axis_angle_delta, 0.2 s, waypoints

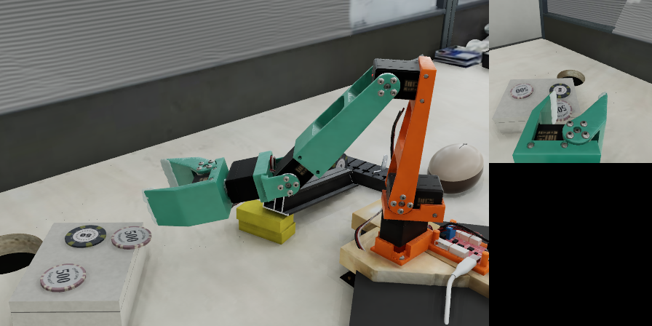R 225 25 84, 96 9 -27, 12 -99 7, 45. Camera 20 499 352, 22 -88 -42, -97 -24 -1

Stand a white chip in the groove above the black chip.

position: 0.4 0.5 0.0; rotation: 0.43 -0.79 0.43 2.0; gripper: 4.4
